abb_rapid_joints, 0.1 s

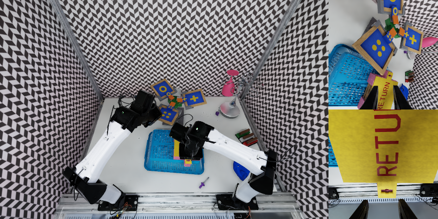R joints 58 96 96 -88 1 61, 164 -51 198, 3 2 -100, -7 -100 -2, 43. L joints -33 86 100 -61 -1 -62, 330 95 321, 58 -37 -73, 29 -74 61, 24. Camera -107 58 905, 63 1 -78, -1 -100 -1
T_ROB_R: MoveAbsJ [57.6,95.7,96.2,-88.0,0.5,61.4], vmax, fine, tool0;
T_ROB_R: g_MoveTo 43.3;
T_ROB_L: MoveAbsJ [-32.8,85.6,100.2,-60.8,-0.6,-62.3], vmax, fine, tool0;
T_ROB_L: g_MoveTo 24.0;

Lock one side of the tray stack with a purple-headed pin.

T_ROB_R: MoveAbsJ [58.1,96.2,99.1,-92.4,0.2,61.0], vmax, fine, tool0;
T_ROB_R: g_MoveTo 44.3;
T_ROB_L: g_MoveTo 23.7;
